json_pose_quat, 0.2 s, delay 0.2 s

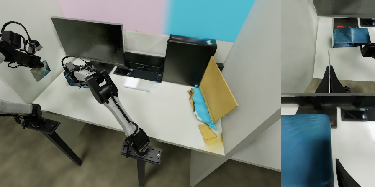R 354 137 76, 69 3 -72, 4 -100 -1, 32. L 242 361 247, 60 3 -80, 3 -100 -2, 2. Camera -280 -387 767, 65 18 -74, 26 -96 0
{"right": {"position": [0.354, 0.137, 0.076], "rotation": [0.011, -0.928, -0.014, -0.373], "gripper": 0.032}, "left": {"position": [0.242, 0.361, 0.247], "rotation": [0.014, -0.949, -0.010, -0.315], "gripper": 0.002}}

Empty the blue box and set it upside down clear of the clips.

{"right": {"position": [0.357, 0.130, 0.062], "rotation": [-0.006, -0.930, -0.007, -0.366], "gripper": 0.034}, "left": {"position": [0.241, 0.354, 0.239], "rotation": [-0.004, -0.955, -0.002, -0.298], "gripper": 0.000}}
